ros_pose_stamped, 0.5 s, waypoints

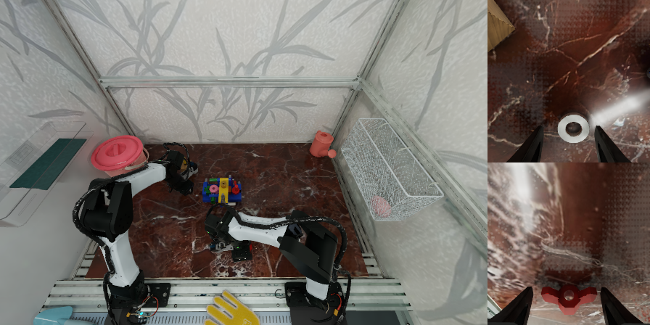R 151 -63 21, 3 -21 -98, 100 9 1, 70. L 418 216 22, 21 -13 -97, -50 -87 0, 47. Camera -53 -57 797, 64 0 -77, 0 -100 0
right_pose: {position: {x: 0.1506, y: -0.0629, z: 0.0214}, orientation: {x: 0.670, y: 0.735, z: -0.070, w: 0.084}}
right_gripper: {position: 0.0702}
left_pose: {position: {x: 0.4175, y: 0.2161, z: 0.0218}, orientation: {x: 0.958, y: -0.257, z: 0.121, w: 0.033}}
left_gripper: {position: 0.0468}

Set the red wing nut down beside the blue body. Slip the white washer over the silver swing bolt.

right_pose: {position: {x: 0.1521, y: -0.0653, z: 0.0177}, orientation: {x: 0.669, y: 0.736, z: -0.069, w: 0.082}}
right_gripper: {position: 0.0705}
left_pose: {position: {x: 0.4144, y: 0.2154, z: 0.0149}, orientation: {x: 0.958, y: -0.259, z: 0.119, w: 0.034}}
left_gripper: {position: 0.0477}
